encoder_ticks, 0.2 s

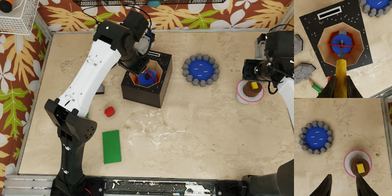R joints -3 90 83 -52 0 3, 396 -322 206, 50 -4 -86, -9 -100 0, 41. L joints -29 126 139 -89 1 6, 403 78 215, 19 -14 -97, -57 -82 0, 20. Camera 3 0 866, 40 6 -91, 3 -100 -5
2017,3071,2990,1457,2053,2078,41,1720,3483,3631,1038,2061,2113,20

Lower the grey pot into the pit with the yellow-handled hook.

2017,3071,2990,1457,2053,2078,42,1723,3509,3642,1024,2063,2109,0
